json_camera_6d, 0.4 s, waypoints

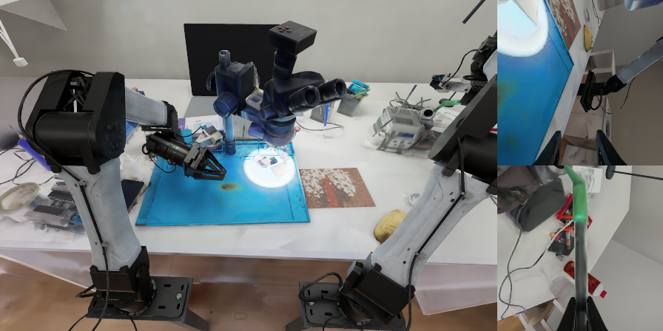R 634 -174 551, 73 18 66, 42 -88 -22, 11. L -74 23 550, 89 44 6, 24 -35 -90, 36. Camera 546, 0 -66 -75
{"right": {"position": [0.634, -0.174, 0.551], "rotation": [-0.536, -0.439, 0.721, 0.421, -0.879, -0.223], "gripper": 0.011}, "left": {"position": [-0.074, 0.023, 0.550], "rotation": [0.380, -0.823, 0.422, 0.236, -0.354, -0.905], "gripper": 0.036}}

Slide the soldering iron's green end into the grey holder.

{"right": {"position": [0.631, -0.178, 0.556], "rotation": [-0.539, -0.447, 0.714, 0.417, -0.878, -0.235], "gripper": 0.000}, "left": {"position": [-0.074, 0.023, 0.550], "rotation": [0.372, -0.828, 0.420, 0.239, -0.352, -0.905], "gripper": 0.036}}
